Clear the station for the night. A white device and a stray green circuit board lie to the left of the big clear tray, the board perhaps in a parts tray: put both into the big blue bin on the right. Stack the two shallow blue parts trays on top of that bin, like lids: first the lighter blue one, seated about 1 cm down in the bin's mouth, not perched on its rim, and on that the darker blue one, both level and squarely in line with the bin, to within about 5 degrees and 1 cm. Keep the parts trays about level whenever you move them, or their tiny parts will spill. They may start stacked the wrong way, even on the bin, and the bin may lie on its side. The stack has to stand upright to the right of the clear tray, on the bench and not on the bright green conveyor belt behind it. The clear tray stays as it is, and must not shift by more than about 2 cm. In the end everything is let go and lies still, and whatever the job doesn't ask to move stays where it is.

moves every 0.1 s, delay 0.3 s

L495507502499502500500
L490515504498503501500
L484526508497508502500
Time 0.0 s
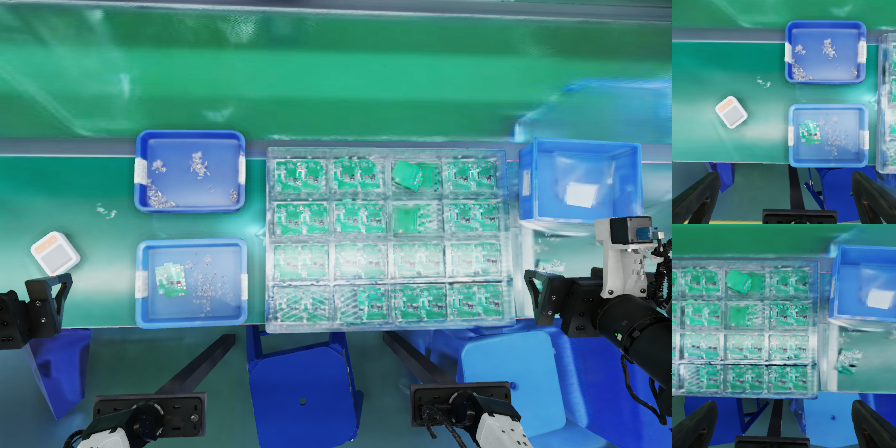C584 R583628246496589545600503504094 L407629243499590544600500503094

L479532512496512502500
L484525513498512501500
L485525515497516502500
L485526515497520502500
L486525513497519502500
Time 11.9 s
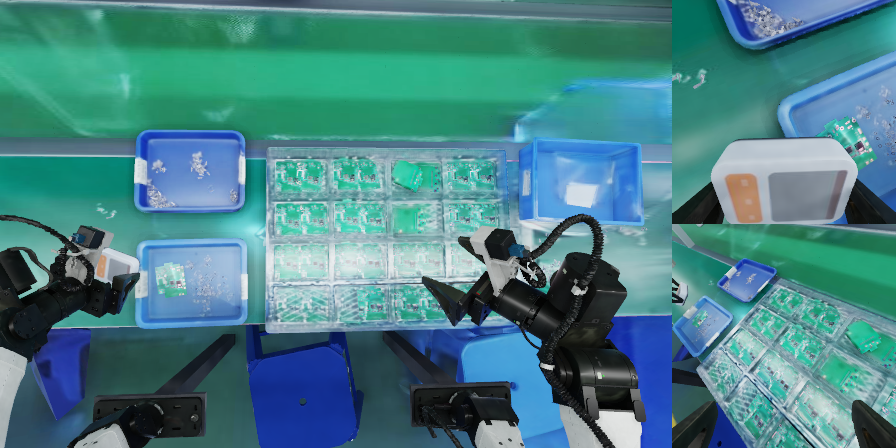C584 R547649251432555548569528567094 L408688246527588539593488465077

R461494506523474516500 L541466528516491474490
R462493505523474516500 L541465527515493473490
R462494503523475517500 L542464527514495472490
R463494502523475517500 L542463525513496472490
R464494500521475517500 L543461525512498472490
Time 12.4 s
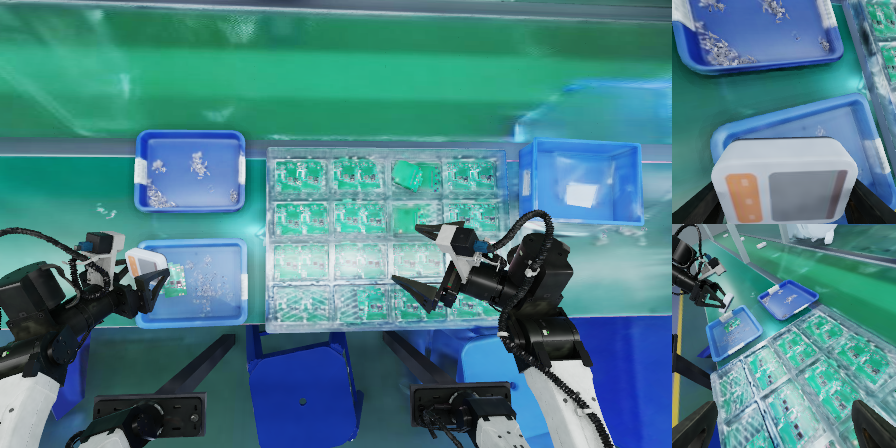C584 R533654254413534534544526586094 L424685247543574552590464477077

R465492499521476516500 L543459524511500472490
R468492498519479515500 L543458524510502472490
R469493496518481513500 L544459522508503471490
R473493495515485510500 L545462520505506472490
R475492495512489507500 L545464518503507472490
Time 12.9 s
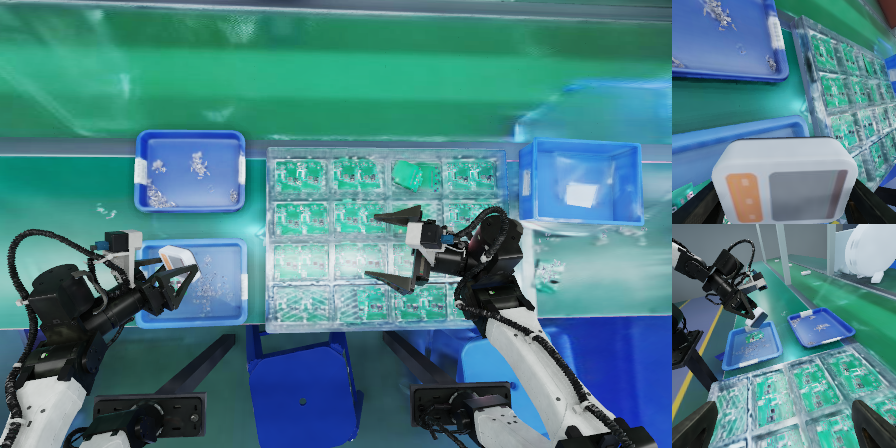C584 R520659257402513514516515598094 L439682249562556555575436481077

R481489497510493505500 L544462517502509473490
R484490500508495504500 L544462515502510474490
R490492502506497503500 L545462514501512475490
R493493502504498502500 L546461513500513476490
R495494502503498501500 L546459513500514477490
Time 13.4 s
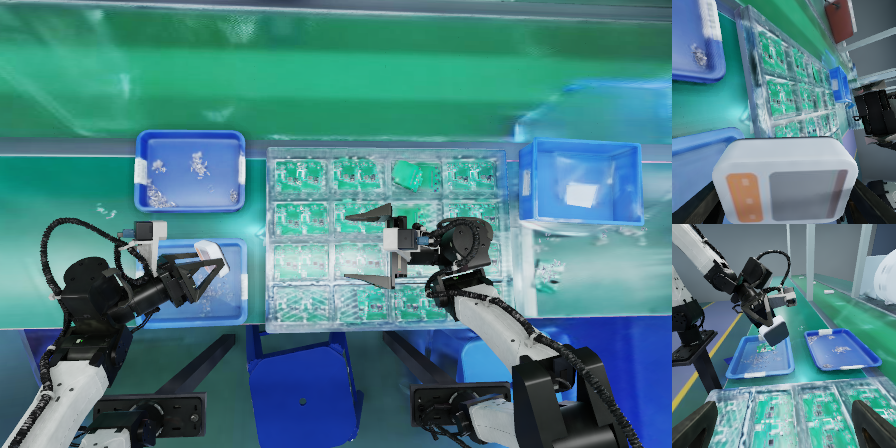C584 R510661255400503502502505600094 L455677251580538547550415484077

R496494502 L546455514500515478490
R496494502 L545453515501516479490
R496495501 L544455514501517480490
R496496501 L542458511500517482490
R496496501 L540461508500517484490
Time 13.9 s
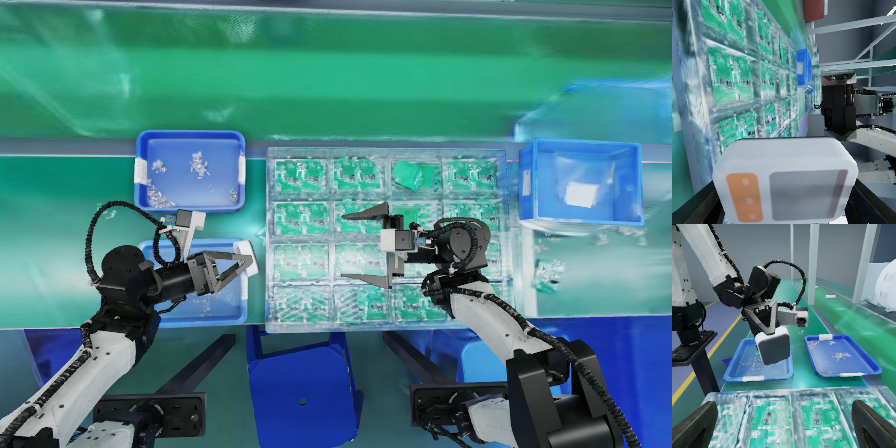C584 R509660256400501501501503600094 L471674251593522529524403495077

R496496501 L529465507503512488490
R496496501 L526467506505510490490
R496496501 L524471506506508492490
R497497501 L525474506506507493490
R498499500 L523476506507505494490
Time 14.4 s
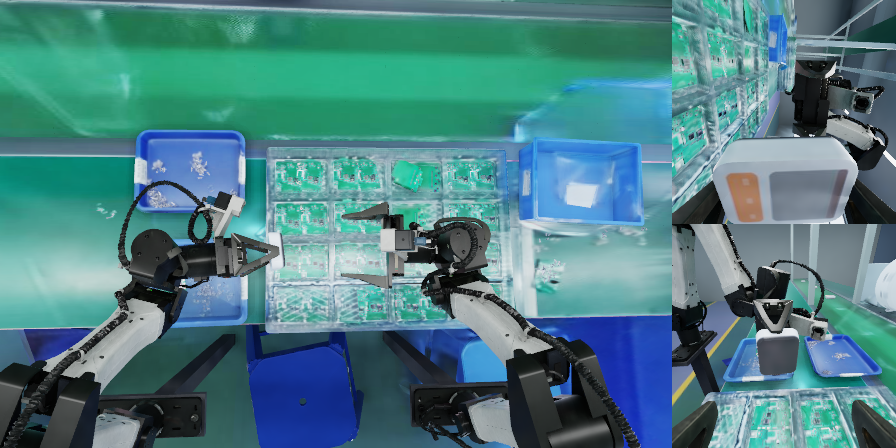C584 R509660256400501500500502600094 L483668253599508511508400506077

L520478506508503494490
L519478508509502495490
R499502499 L518479508509502495490
L516480509510501495490
L515482509509500495490
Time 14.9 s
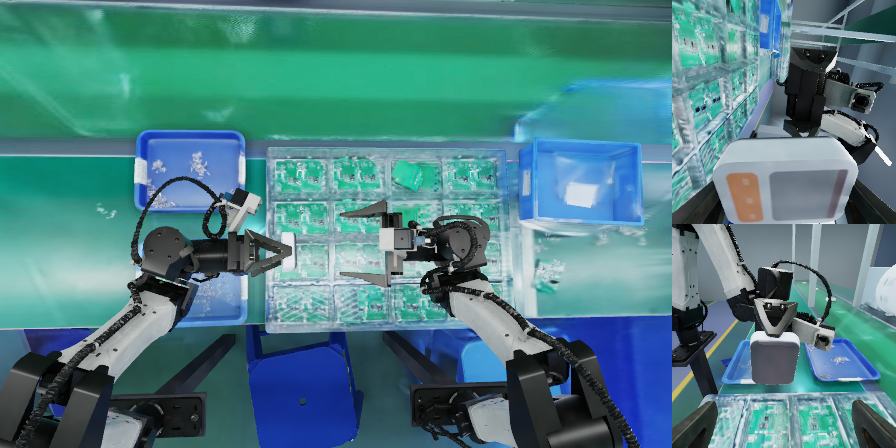C584 R508659256400501500500500600094 L489666252600505504505401510077

L516483509509500496490
L516481510510499496490
L514480511510499496490
L511483511509498496490
L510484511509497496490
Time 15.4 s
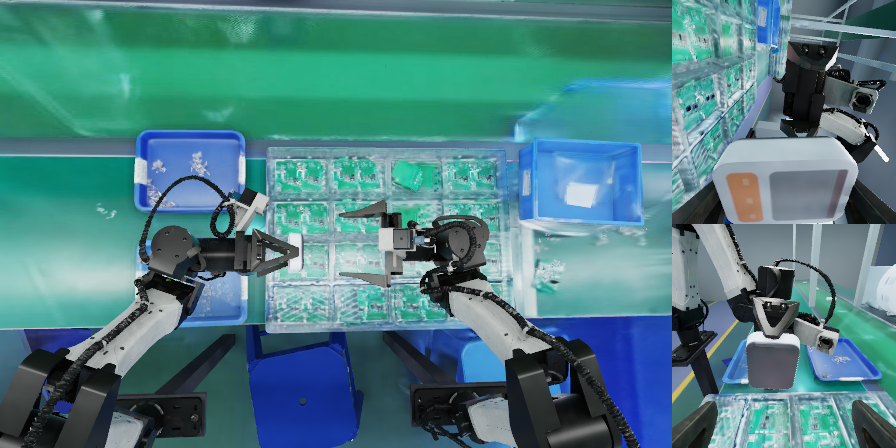C584 R508659256400501499499501600094 L492665252600504501504401510077

L510484511509497496490
L509484511509497496490
L509484511509498496490
L509484511509498496490
L509484511509498496490
L509484511509497496490
L509484512509497496490
L509484511509497496490
L509484511509497496490
L509484511509498496490
L500500500500500500490
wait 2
L503494502504500499490
L503491504506500498490
L506487507508499497490
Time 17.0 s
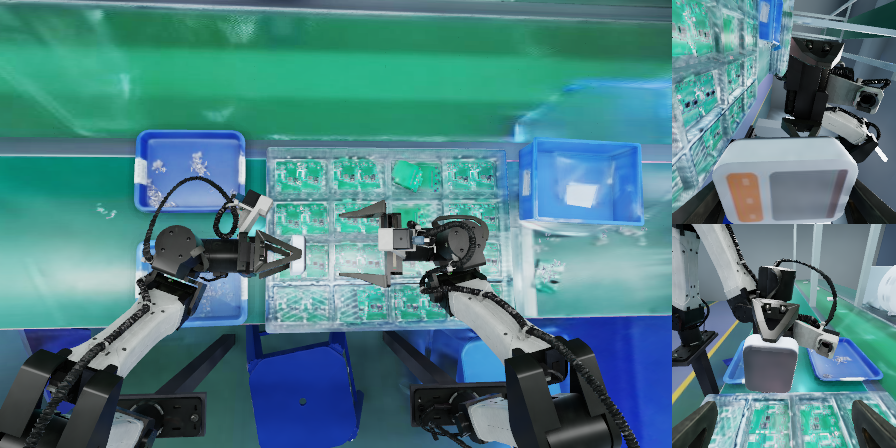C584 R508659256400501499499501600094 L493666251600505500505401513077

L510479512513498495490
L512475515515497494490
L511475516515497494490
L510477514513497494490
L509482512511497495490
L509484510510497496490
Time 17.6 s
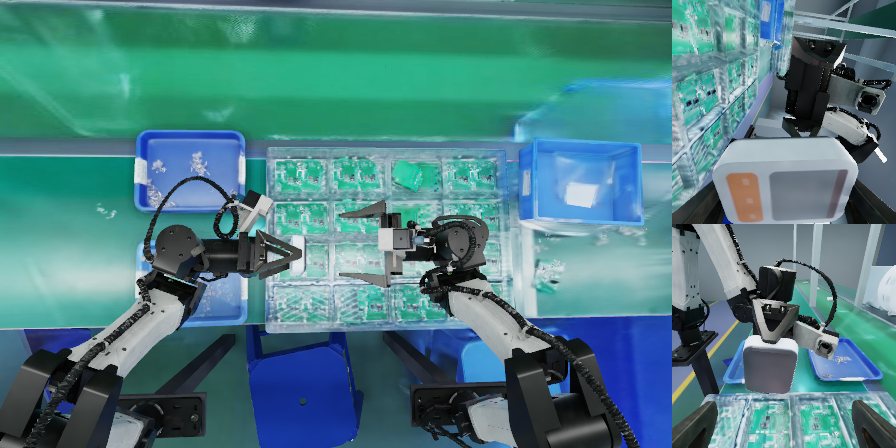C584 R508659256400501499499501600094 L493665251600505499505401512077

L509485510509497496490
L509486510509497496490
L508486510509498496490
L508486510509497496490
L508486510509497496490
L508486510509497496490
L508486510509498496490
L508486510508498496490
L508486510508497496490
L508486511508497496490
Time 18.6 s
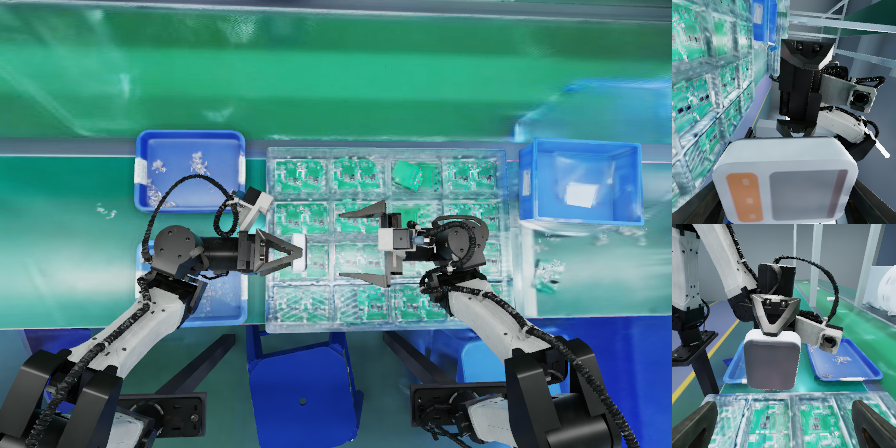C584 R508659256400501499499501600094 L493664252600504500504400509077

R495502498 L506490508506498497490
R491504497 L504493505504499498490
R483507495 L504493505504499498490
R478509495 L504493506504498498490
R474511496500503500500 L504493506504498498490
R474510498500505500500 L504493506504498498490
R482507502500506500500 L504493506504498498490
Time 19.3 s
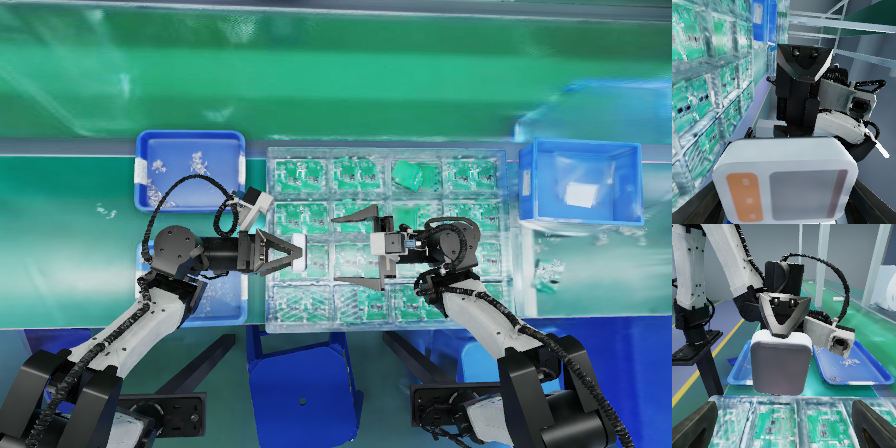C584 R504660253400501495495501600094 L493663252600504500504400509077

R485504505500506500500 L504493506504498498490
R487503507500506501500 L504493506504498498490
R487503506500506501500 L504493505505499498490
R490501506501505500500 L504494505504499499490
R492498507501505500500 L504495504503499499490
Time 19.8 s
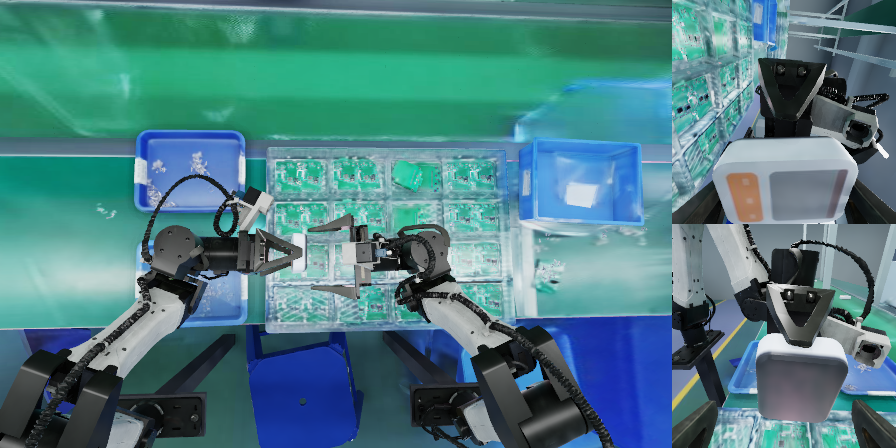C584 R495664250400501494494502600094 L493663252600503500503400509077

R493497508501505500500 L503496504503499499490
R492499508501505500500 L503497503
R493501507500504500500 L502497503
R493502507500504500500 L502497503
R493502507500504500500 L502498502
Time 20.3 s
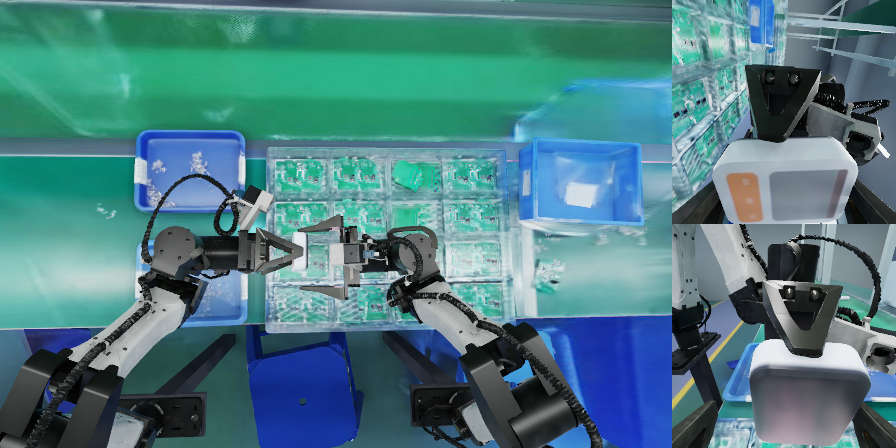C584 R491664250400501495495501600094 L494663252600503501503400507077

R495501506500504500500 L502498502
R497500506500504500500 L502498502
R500500506500504500500 L502498502
R500500506500504500500 L502498502
R500500506500504500500 L502498502
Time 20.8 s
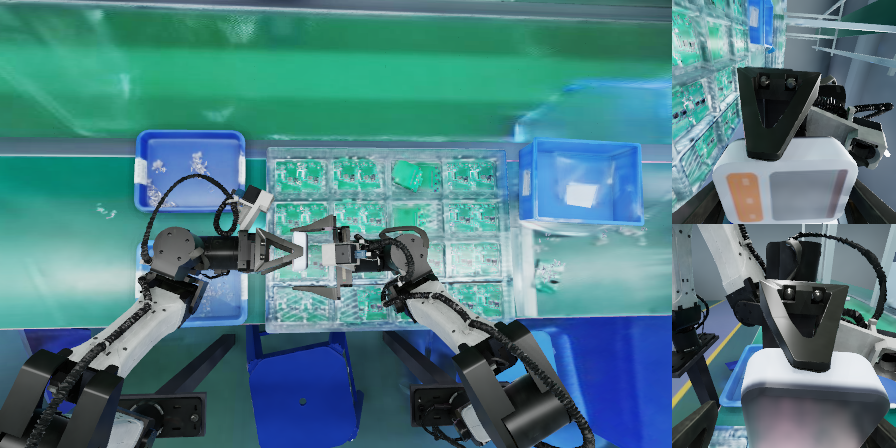C584 R488664250400501495495501600094 L494662253600503501502400507077

R500500506500504500500 L502498502
R500500506500504500500 L501498502
R500500505500504500500
R500500505500503500500
R500500505500503500500
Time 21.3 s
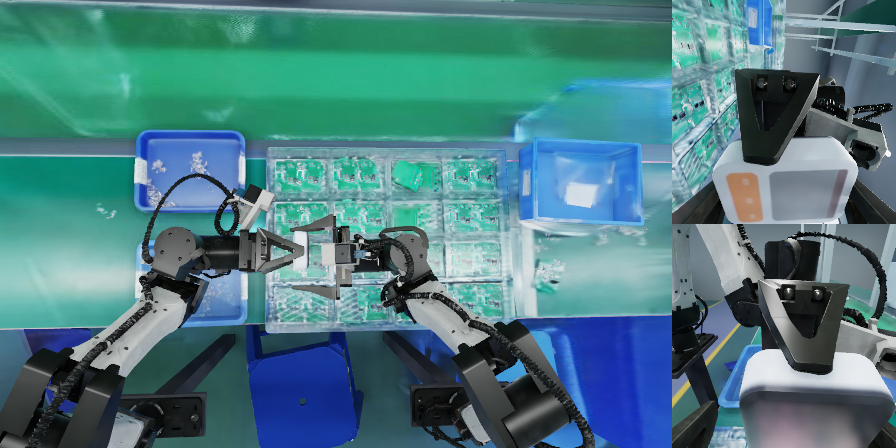C584 R488664250400501496496501600094 L494662253600502501502400506077

R500500505500503500500
R500500505500503500500
R500500505500503500500
R500500505500503500500
R500500505500503500500
R501501504
R501500502
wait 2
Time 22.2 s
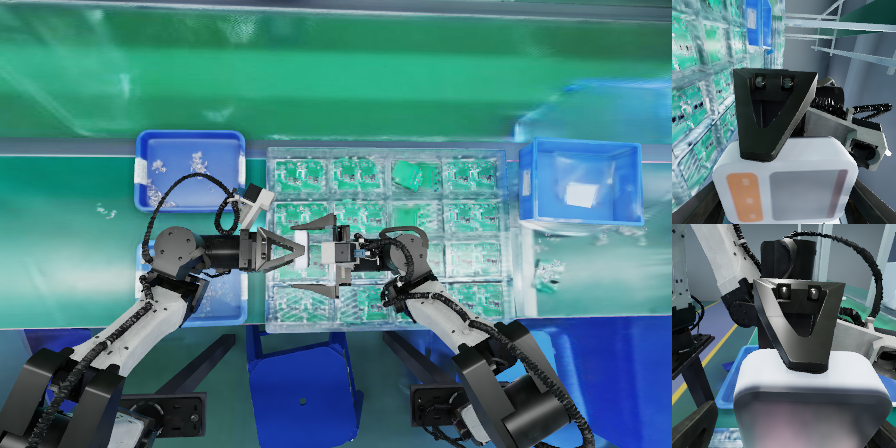C584 R488664251400501497498501600094 L494662253600502501502400505077

R501501501500501500460
R501501501500501500460
R501500500500500500460
R500501496500498500460 L499500502
R500501496500498500460 L499500502
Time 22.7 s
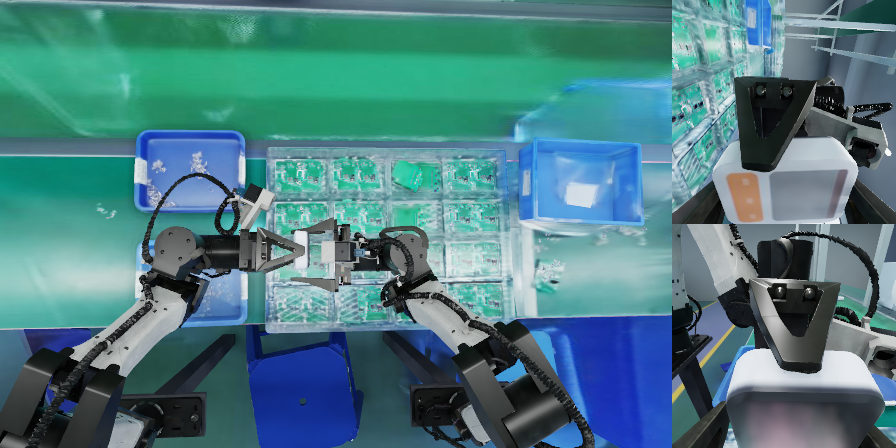C584 R488664252400501500500501600070 L494662253600502500502400505077

R500501497500498500460 L499500502
R500501497 L499500502
R500501497 L499500502
R500501497 L500500502
R500501497
R500500497
R500500497 L500500502
R500500497 L499500502
R500500497 L499500502
R500500497
R500500497
R500500497
R500500497
R500500497
R500500497 L500500501500500500517
R500500497 L500500501500500500517
R500500497 L500500501500500500516
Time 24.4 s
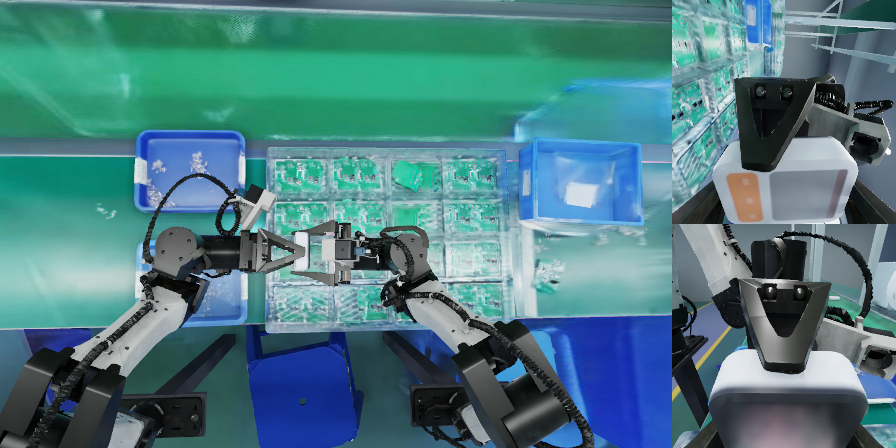C584 R488664253400501501501501600063 L494662252600502500502400505077

L500501498
R500499504 L500502496
R500499504500503500490 L500502495
R500499504500503500490 L500502496
R500499504500503500490 L500501496
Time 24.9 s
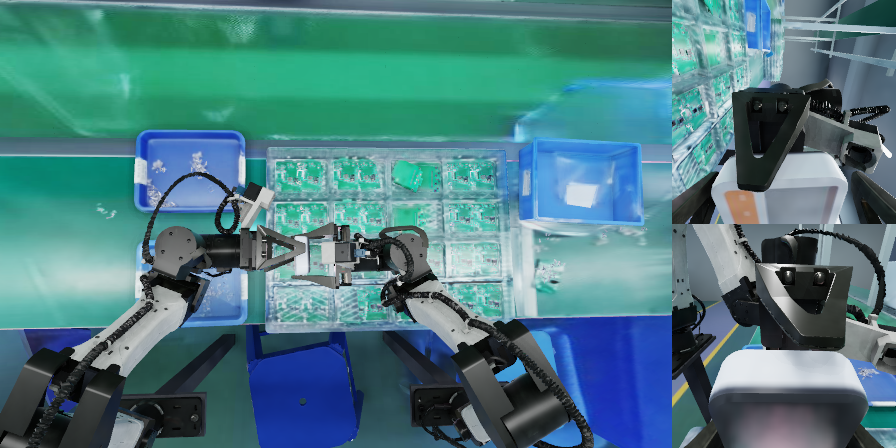C584 R488665251400501497497501600063 L495661254600502502502400505093

R500499504500503500490 L495501497
R500499504500503500490 L490501496
R510499504499504499490 L480503496498501501500
R519500504499504498490 L471504495497500503500
R533500506497507496490 L467507492494498505500
R544499508495510494490 L467507487490496507500
R541494508497509495490 L476504484491498507500
R541495506496509494490 L480507484488496508488
R541501504493510492490 L482512485485494510488
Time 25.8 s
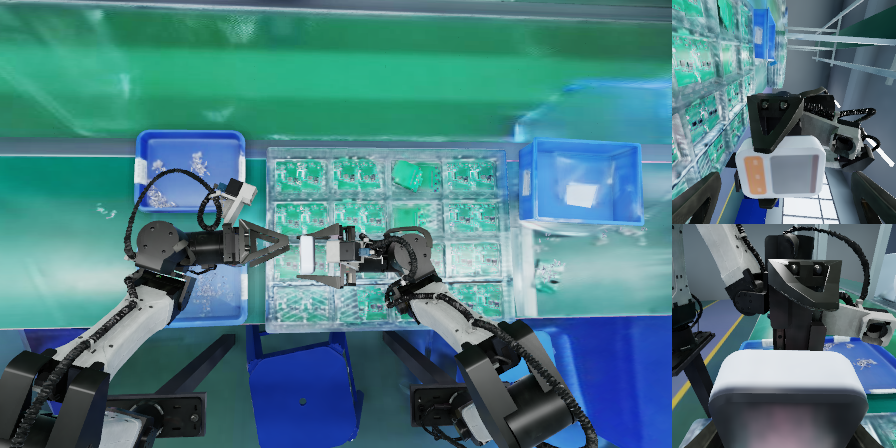C584 R492667252400503500501505600063 L486663257600504508504400506093

R542504503491510491490 L482516486483493510493
R545504505490512490490 L480517488482490511500
R546507506489512489490 L480519488481489512500
R543510504488512489490 L481519487482489511500
R544511505488513489490 L480518486482489512500
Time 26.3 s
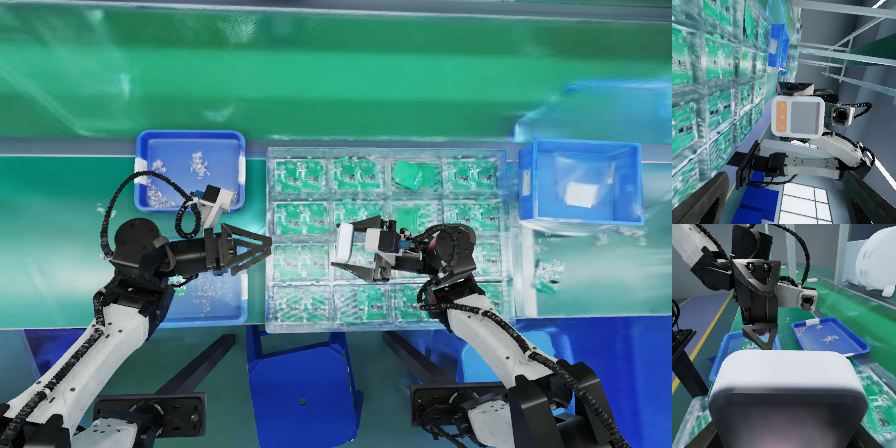C584 R508664257402511515516509598063 L480663256598514516512402515081

R545509506488514489490 L479520486481488512500
R543505507490513490490 L480519486482489511500
R544501509491514489490 L480518486482489511500
R545500509491514489490 L480518486482489512500
R542499507491512490490 L481515486483489511500
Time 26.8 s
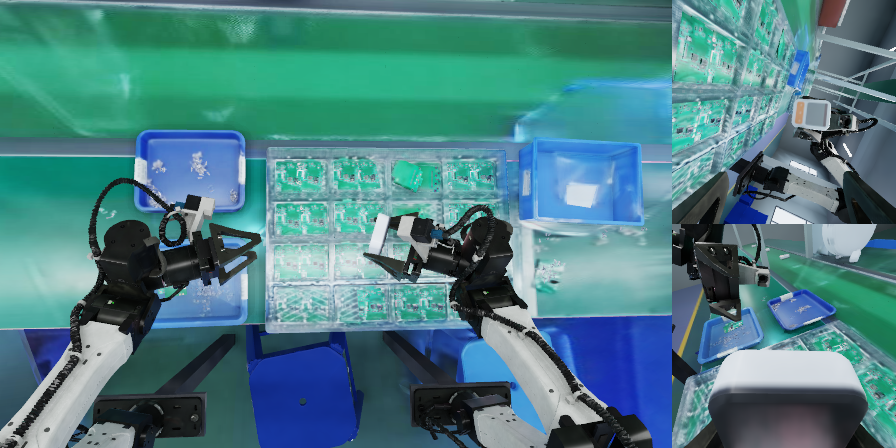C584 R524667261408526529534518592063 L474666255592529527520407532081

R544500506491513489490 L481513487484489511500
R545500505490513489490 L480510489484488511500
R542499503491512490490 L481508490485488510500
R544497504491513490490 L480506491484487510500
R545498503490513490490 L480507490483486510500
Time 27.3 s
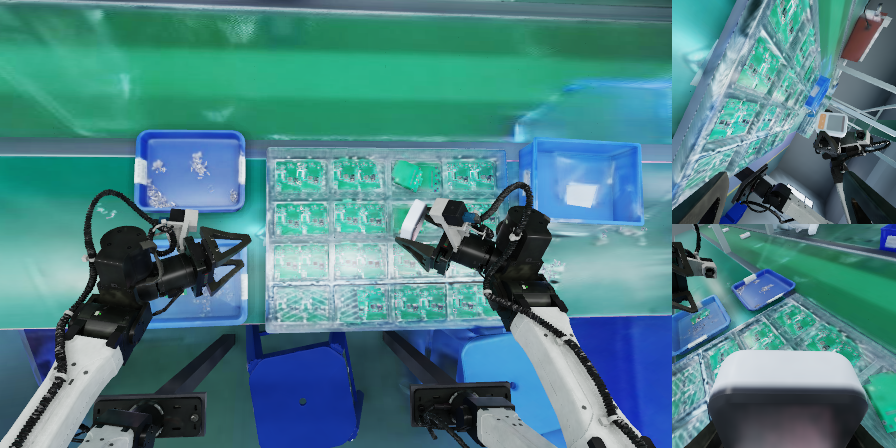C584 R540669267418541541552522582063 L468672254583546533527417549081

R542498503491512490490 L481506490484487509500
R544499503490513490490 L480507489483486509500
R545502503489513490490 L479507488483486509500
R542504502488513491490 L480506488484486509500
R544507503487513491490 L480506487483486509500
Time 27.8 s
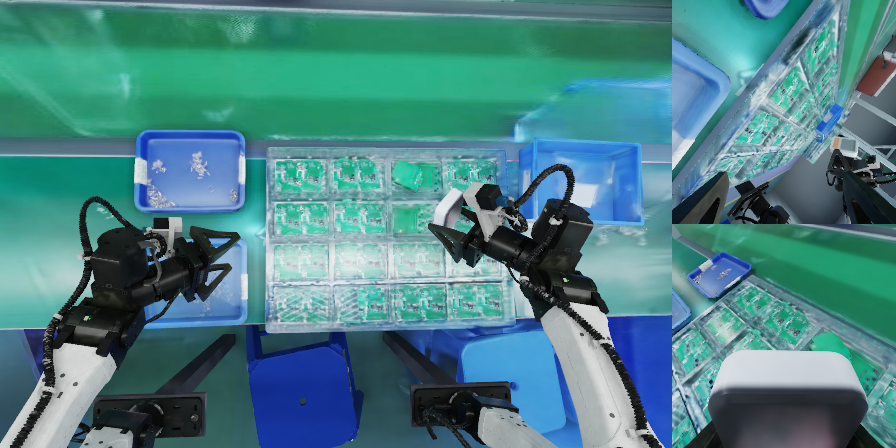C584 R555669271431553549567522571063 L463675254572559537529427562081

R545509502486514491490 L479506487483485509500
R543508501487513492490 L481505486484486509500
R545507501488514491490 L480507485483486509500
R546506501487514491490 L480508484482485510500
R544506501488513492490 L481508484483486509500
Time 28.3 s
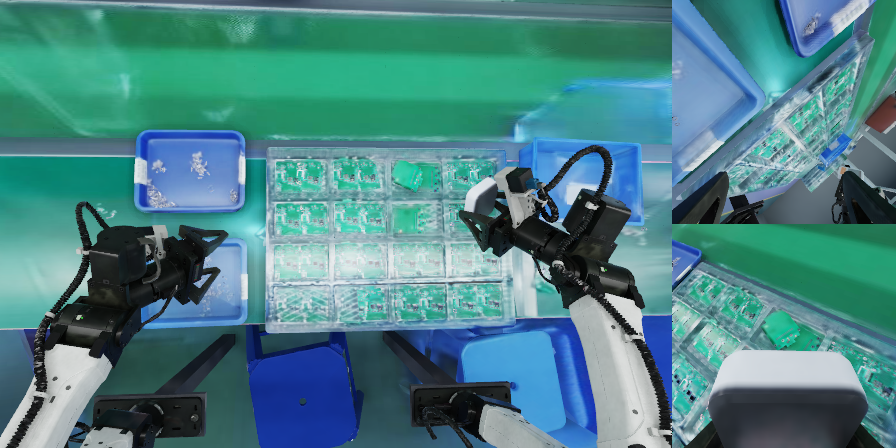C584 R572669277449567554582519554063 L456678253557574537527441576081

R546506502487515492490 L481511484482485510500
R547507500486515492490 L479514482480485511500
R544506500487515492490 L481515482480486510500
R545506499486516492490 L481515481480486510500
R547506498486517492490 L480515479479485511500
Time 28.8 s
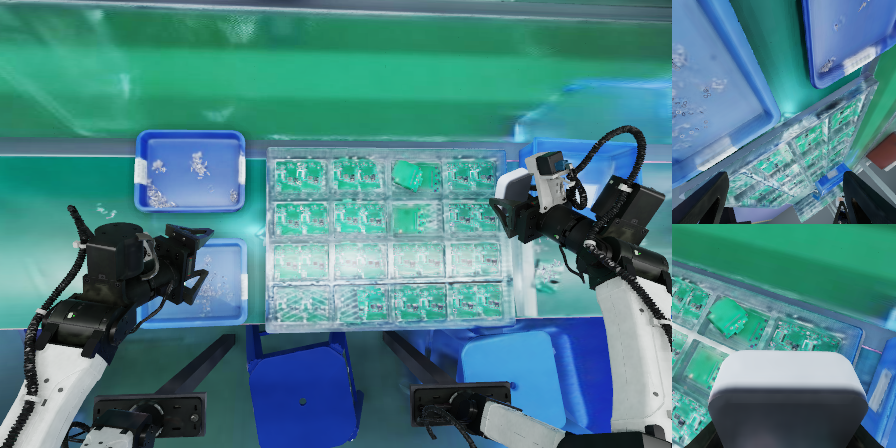C584 R588670281467578554591512539063 L450679254543583536520453586081

R545506498487516493490 L481514479480486510500
R547507497486517492490 L481514478480485511500
R548507497486518492490 L480514477479484512500
R543506496487517493490 L482513476480486511500
R544506495487517493490 L480513475478485512500
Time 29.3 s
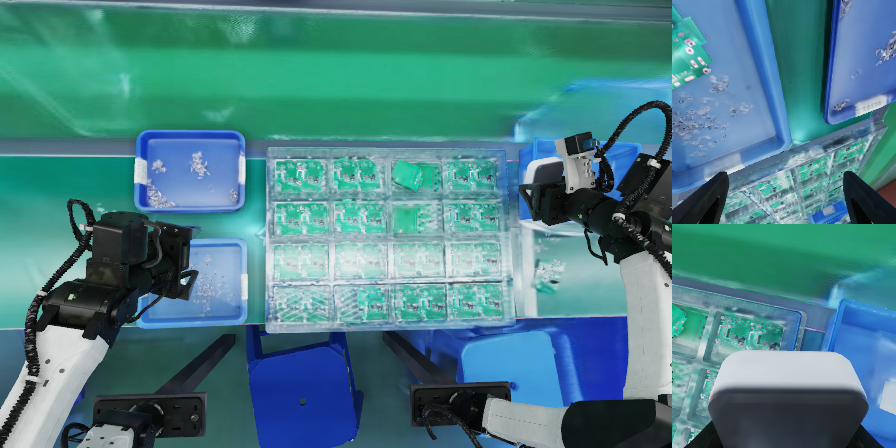C584 R604671287485586549597504523063 L444682254528591529511467594081

R543506493487516493490 L478513474478484513500
R536505492488514495490 L481511474480486511500
R532506489489512496490 L480511473481487511500
R528506488490510498490 L479510472482488510500
R526505489491509498490 L479510474483489509500
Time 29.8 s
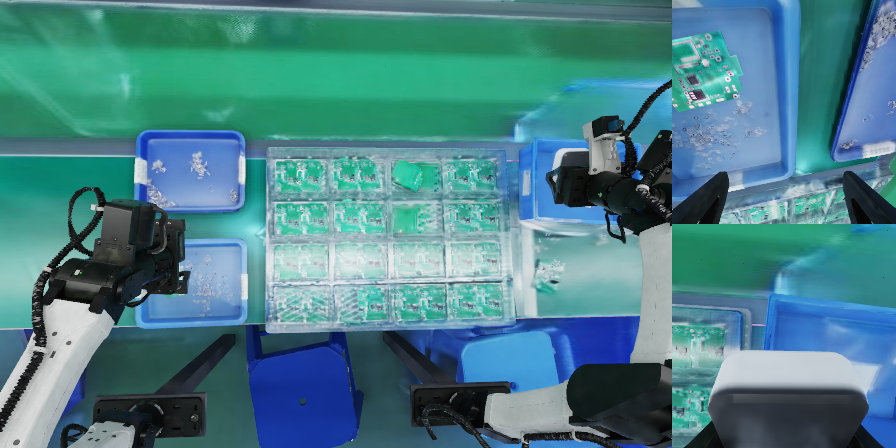C584 R619671291503591542600494506063 L438686254513597519498481598081

R524505489493508499490 L480509473484491507500
R520505488493506500490 L480507474486492506500
R518505489494505500490 L481506475487493505500
R517504490495505500490 L483506475488494504500
R514504489495504500490 L487505475488495503500
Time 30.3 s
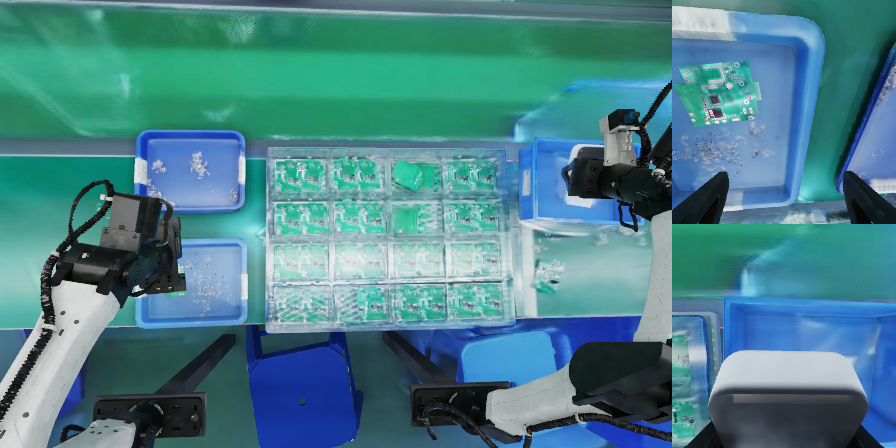C584 R627672293509592537600490499063 L434689253504599510491490599081

R513504489495503501490 L487505475488496503500
R514503490495503501490 L486507474488496503500
R514504490495503501490 L486507474488497503500
R512504489495502501490 L488506474489497502500
R508505488495502501490 L492506474489498502500
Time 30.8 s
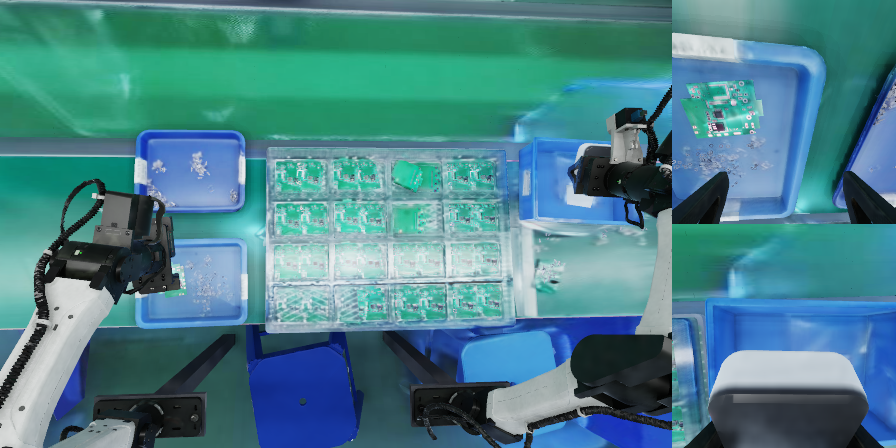C584 R630672294511593536599490497063 L430690253502600509487491599081

R507504488495502501490 L493506473489499502500
R506504488496502501490 L494506473489499502500
R506503488496502501490 L494506473489499502500
R506504489496501501490 L494506473489499502500
R506503489496501501490 L494506473489499502500
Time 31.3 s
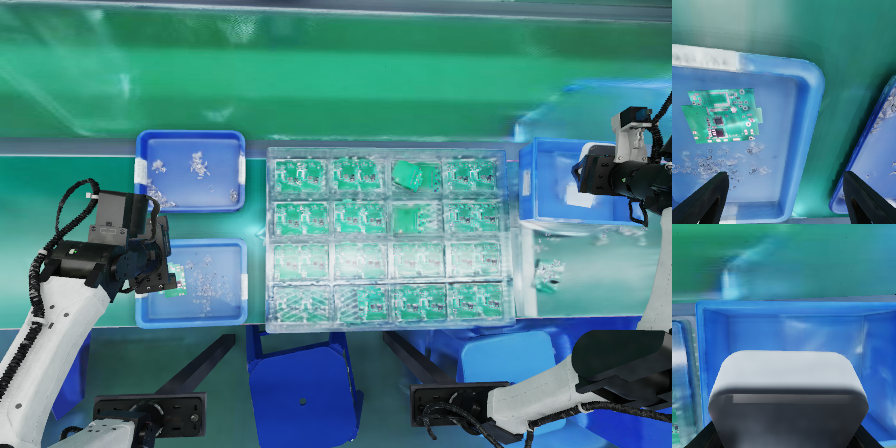C584 R632673294511593535599490496063 L428690253501600509485491599081

R506503489496501501490 L494506473489499502500
R506504489496502501490 L494505474489499502500
R507503488496502501490 L495504477490499502500
R506503489496502501490 L497501483493499501500
R506504489496501501490 L498501486494499501500
R506503489496501501490 L498501488495499501500
R506504489496501501490 L498501488495499501500
R506503489496502501490 L498501488495499500500
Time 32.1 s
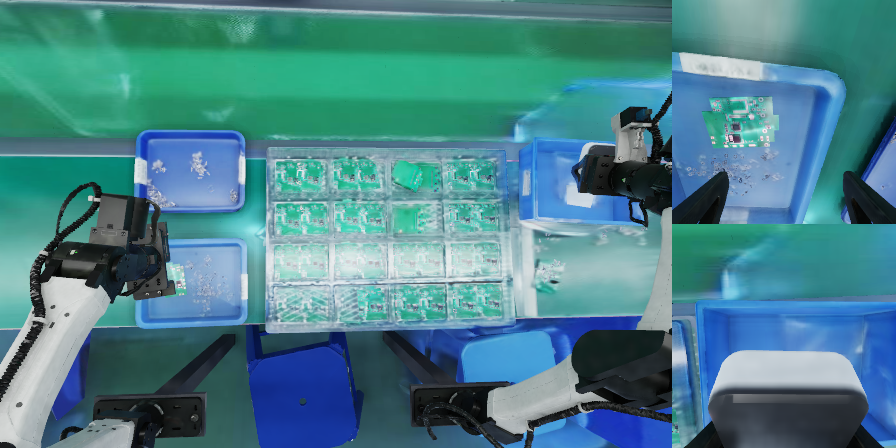C584 R632673294511593535599490496063 L427691250500600504485496599081

R506503489496502501490 L498501488495499500500
R506503489496502501490 L498501488495499500500
R506503489496501501490 L499501488495500500500
R506503489496501501490 L499501488495500500500
R506503490496501500490 L499501490496500500500
R505503492497501500490 L500500492497500500500
R504502493497501500490 L500500492497500500500
R504503493497501500490 L500500493497500500500
R504503493497501500490 L500500493497500500500
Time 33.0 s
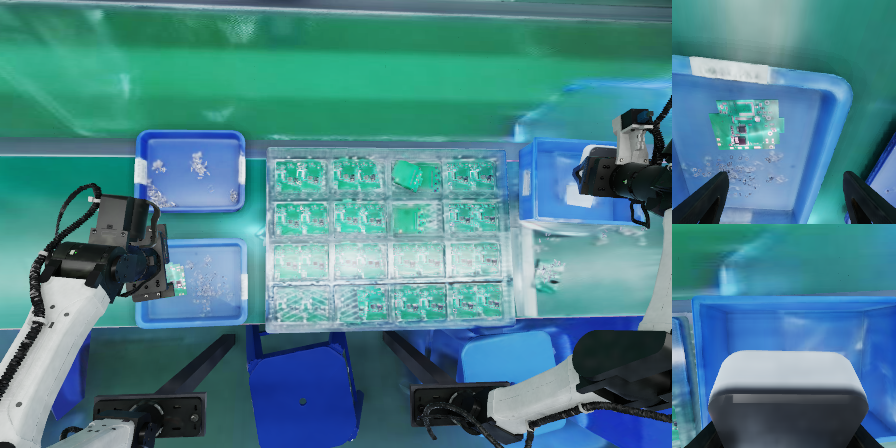C584 R632673293511593534599490495063 L427691249500600502485498599081

R504503493497501500490 L500500493497500500500
R504502493497501500490 L500500493
R504502493497501500490 L500500493497500500500
R504502494 L500500494
R504502495 L500500495
R504502495 L500500497
R503502495
R502501496
R502501497
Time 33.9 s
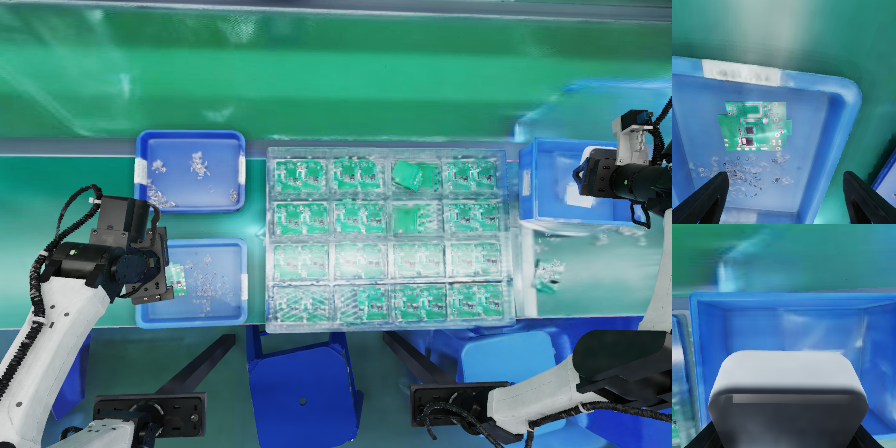C584 R633673292511594533599490495063 L427691247500600499485500599081

R502501497
R502501497
R502501497
R502501497
R502501497
R501500498
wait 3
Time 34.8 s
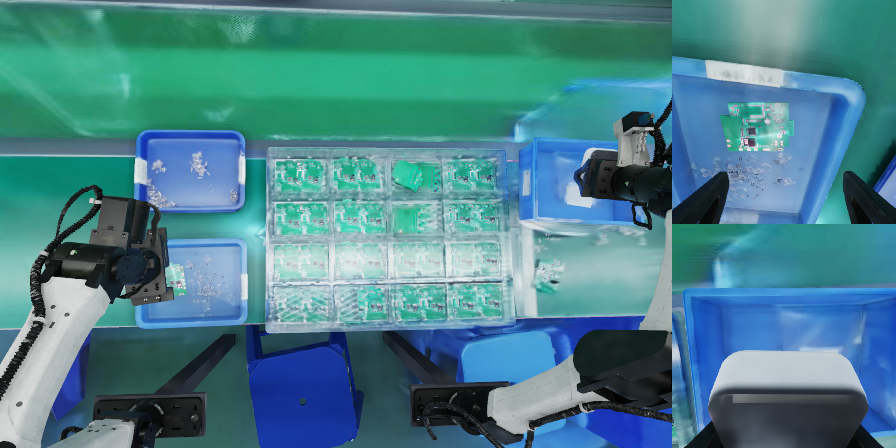C584 R633673291511594532599490494063 L427691247500600499485501599081

R501507501498500500490 L500503498
R501514503497500500490 L500507495
R501525504495500500490 L499512492
R500533504494500501490 L500514494
R500536505494500500490 L500515499506500499500
R499536506496500499490 L501514503508500499500
R500532507498500499490 L501511507509500499500
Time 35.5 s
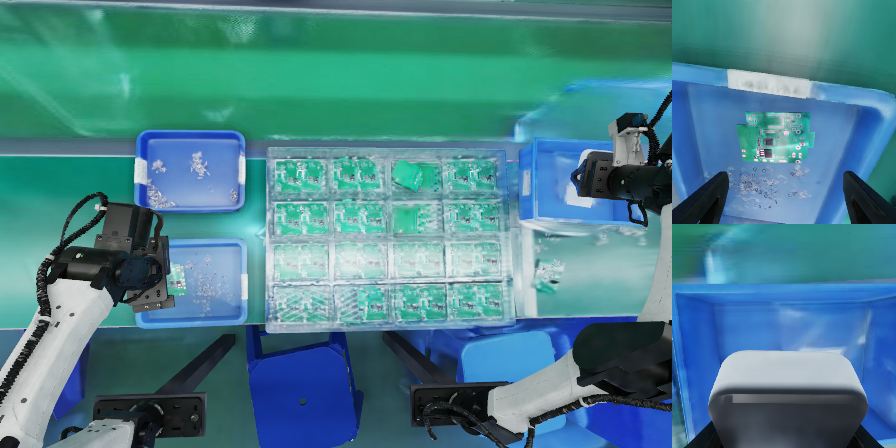C584 R634678291511595528599490494063 L426695241499600493485507599081

R500529507 L501509510509500499500
R499528506 L502506512509500499500
R498528505 L502505512509500499500
R498523506 L501506512508500499500
R498518506 L501507511507500499500
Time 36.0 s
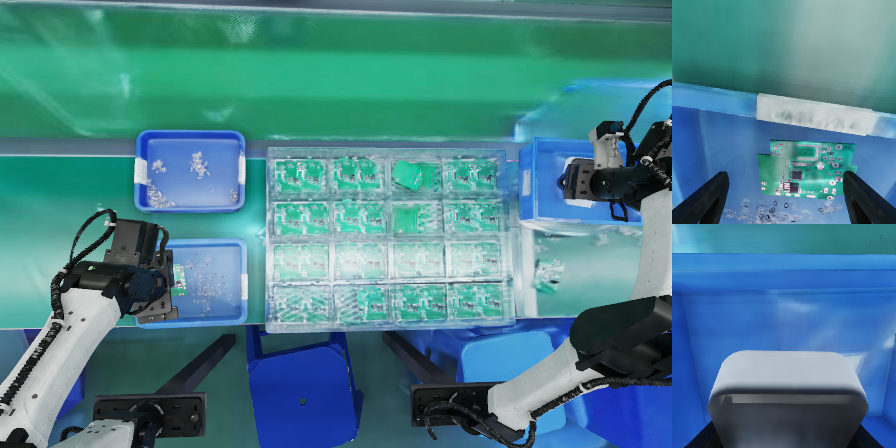C584 R635690291510597521599491494063 L426702236499600492485508599081

R498513506 L501506511506500499500
R498510505 L501506511505500499500
R497509504501500499514 L501506511505500499500
R496509503501500499513 L502506511505500499500
R496509503500500499512 L501506511505500499500
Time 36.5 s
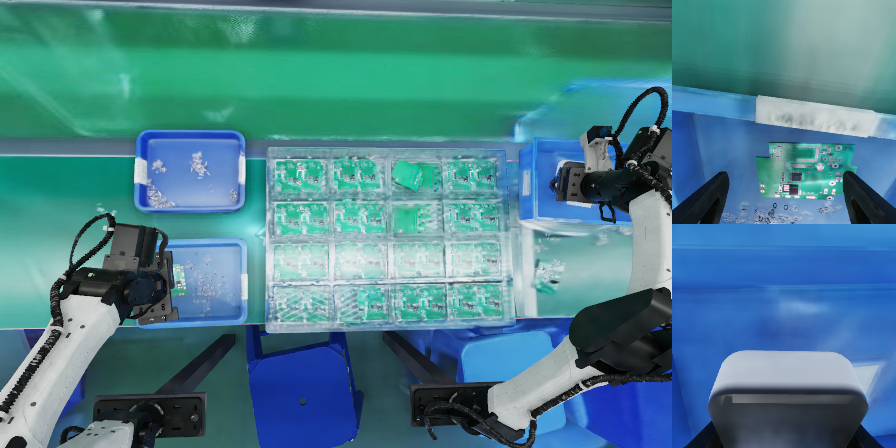C584 R635696291510597522599491494063 L426702236499600495485505599081

R495509502 L501506511505500499500
R495508502 L501506511505500499500
R495508502 L501506511505500499500
R495508502 L501506511505500499500
R494508502 L501506511505500499500
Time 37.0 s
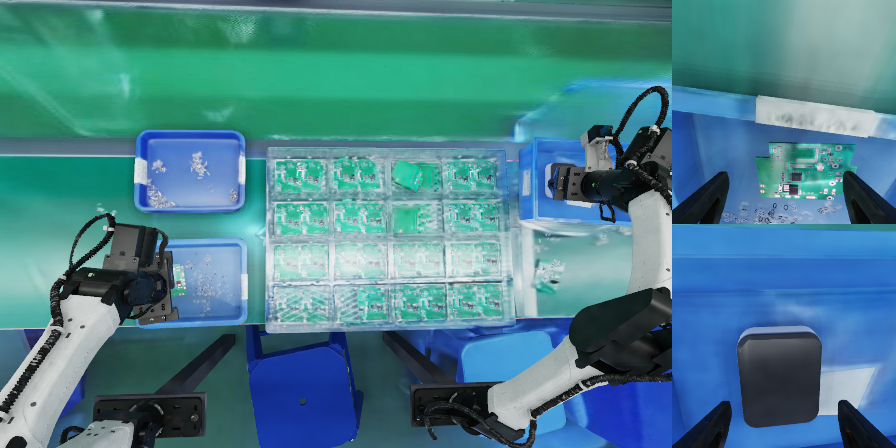C584 R636696292511597522599490494075 L426702236499600495485505599081

R494502502 L501506511505500499500
R494496502 L502506511505500499500
R494484502501499501500 L501506511505500499500
R494472502 L501506511505500499500
R494460501503499500500 L501506511505500499500
R493457498503499501500 L501506511505500499500
R492458494 L502506511505500499500
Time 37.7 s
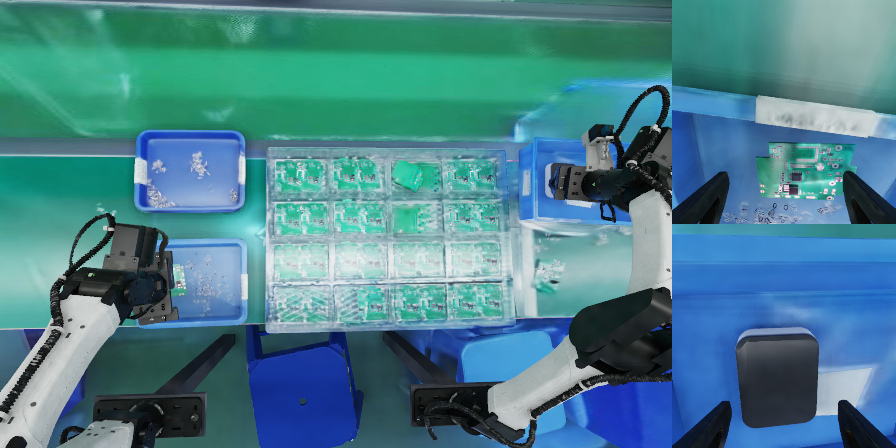C584 R636695292512597523599489494075 L426702236499600495485505599081

R493460495503499501500 L501506510505500499500
R494458496505499500500 L501506511505500499500
R493461495505499500500 L501506511505500499500
R493461495506498500500 L501506511505500499500
R493462496506498500500 L501506511504500500500
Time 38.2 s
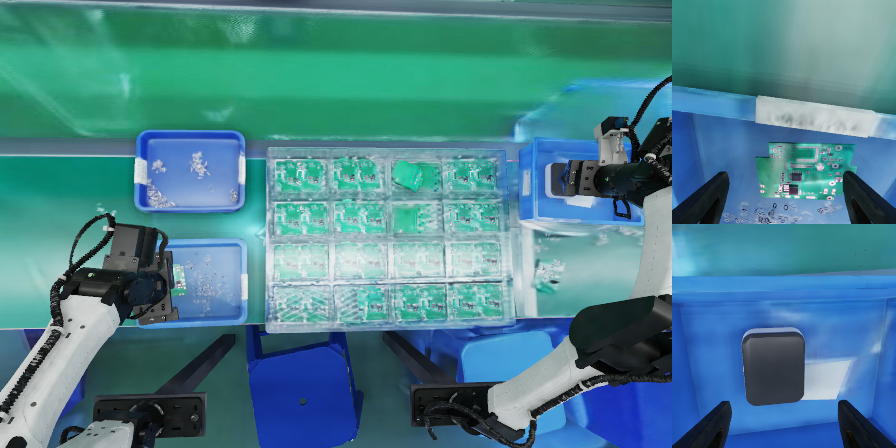C584 R637688293512596523599489494075 L426702236499600495485505599081

R493464496506498501500 L501506511504500499500
R493469496505498501500 L501506511505500499500
R493471495505498502500 L501506511505500499500
R494471494505499501500 L501506511505500499500
R495468493506499501500 L501506511504500499500
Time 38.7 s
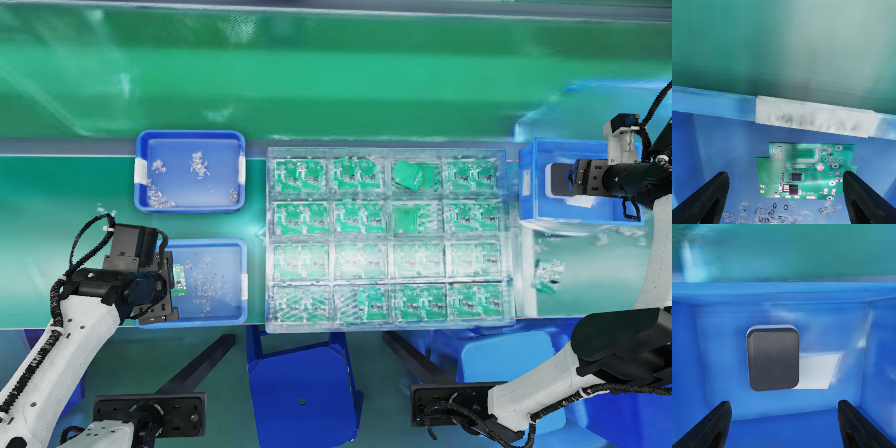C584 R636682292514596526599488494075 L426702236499600495485504599081

R496469493506499501500 L502506511505500499500
R495474493505499502500 L502505511505500499500
R494481493504499502500 L501506511504500499500
R492485493503498502500 L501506510504500500500
R492485494502498502500 L502506511505500499500
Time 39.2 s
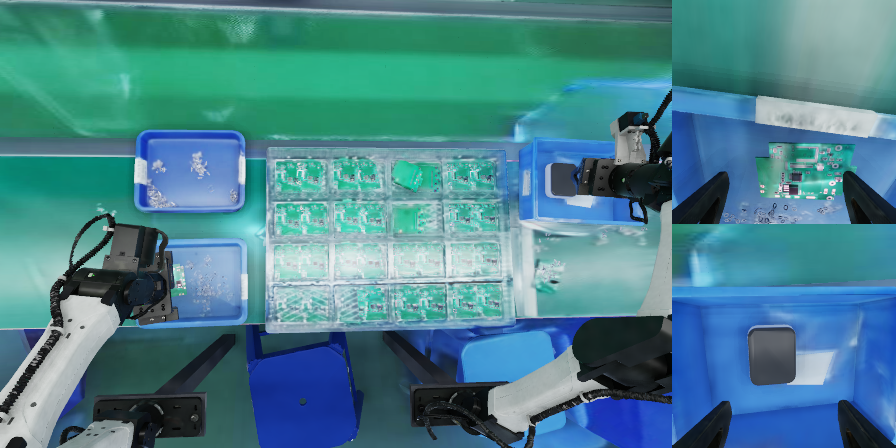C584 R637678292514595528599487494075 L426702236499600495485504599081

R493482495503498502500 L501506511505500499500
R494480496504499502500 L501506511505500499500
R494480497504499502500 L501506511504500499500
R494480497504499501500 L502506510504500499500
R494480496504499501500 L502505511505500499500
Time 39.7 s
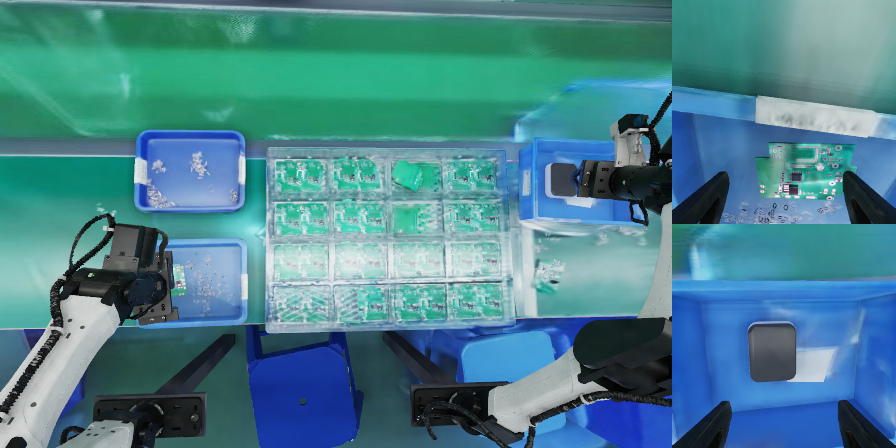C584 R637678291513595528599488494075 L426702236499600495485504599081

R494480496504499501500 L501506511505500500500
R494480496504499501500 L501506511504500499500
R494480496504499501500 L501506511505500499500
R494480496504499501500 L501505511505500499500
R495482497503499501500 L502506511504500499500
R496489498 L501506511504500500500
R498498498 L501506511505500500500
R498503498 L501506511505500499500
R499503498 L501505511505500499500
R500503499 L501506511504500499500
